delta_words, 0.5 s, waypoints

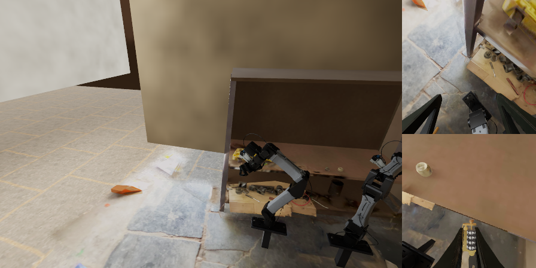R 1086 759 1006, -5 78 63, 98 -8 18, 21. L 285 735 1022, -29 86 41, 83 2 55, 92. Camera 1232, 0 42 91, 100 0 0

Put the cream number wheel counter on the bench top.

R up 12 away 68 tipnear 2 cw 7 tipleft 4 close 21 L right 0 tipaway 0
